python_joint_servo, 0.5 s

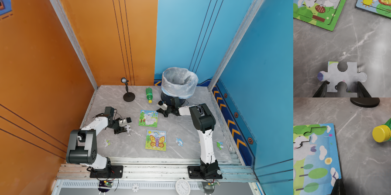R joints 17 131 75 9 -47 -38, 452 -39 18, 24 83 -51, 96 -27 1, 0. L joints 0 86 45 -36 32 72, 273 215 58, 18 -53 -83, -96 -26 -4, 40. Camera -122 48 897, 64 1 -77, 1 -100 -1
right.servo_j([0.296, 2.285, 1.312, 0.153, -0.814, -0.669])
right.gripper.move(0.000)
left.servo_j([-0.004, 1.508, 0.788, -0.634, 0.551, 1.260])
left.gripper.move(0.040)

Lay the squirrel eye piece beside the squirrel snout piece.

right.servo_j([0.296, 2.296, 1.302, 0.137, -0.791, -0.664])
left.servo_j([-0.185, 1.740, 1.103, -0.697, 0.535, 1.200])
left.gripper.move(0.037)
